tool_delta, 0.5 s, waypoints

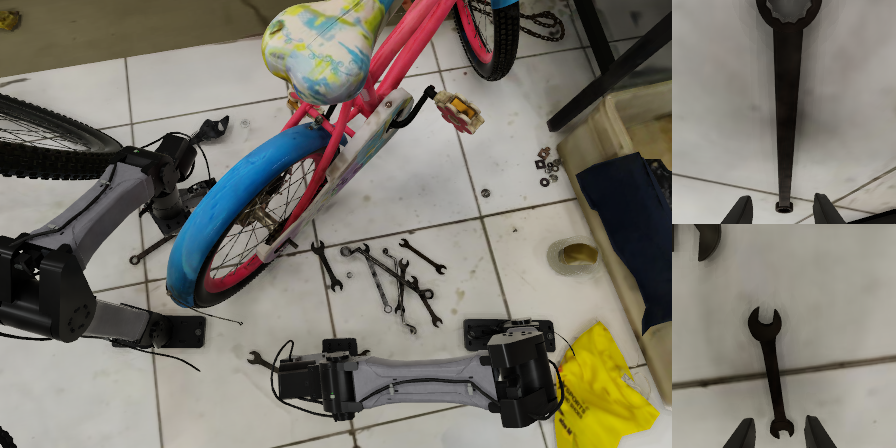R 20 828 -114, 2 100 0, -4 0 100, 31. L -353 826 177, -23 96 -17, 60 1 -80, 38. Camera 881, 1 98 21, 100 -1 0

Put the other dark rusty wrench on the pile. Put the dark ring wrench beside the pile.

R497497515500501492501 L502502523499498501499
